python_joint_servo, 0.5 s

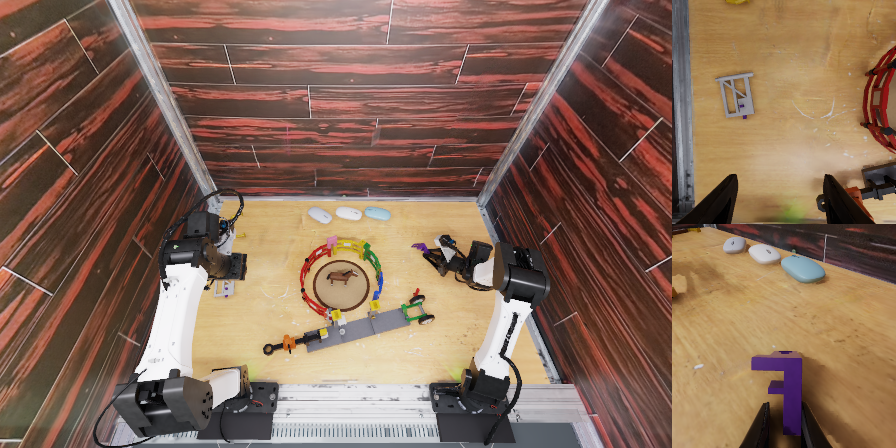R joints -16 129 56 31 -57 -37, 458 -292 12, 62 69 -36, 74 -67 -1, 23. L joints 7 71 75 -71 3 6, 264 330 235, 38 0 -93, 0 -100 0, 59. Camera -114 51 911, 62 0 -78, 0 -100 0
right.servo_j([-0.272, 2.253, 0.976, 0.544, -0.999, -0.642])
right.gripper.move(0.023)
left.servo_j([0.119, 1.235, 1.310, -1.247, 0.045, 0.108])
left.gripper.move(0.059)

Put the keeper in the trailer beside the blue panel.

right.servo_j([-0.267, 2.232, 0.979, 0.544, -0.970, -0.616])
right.gripper.move(0.024)
left.gripper.move(0.060)
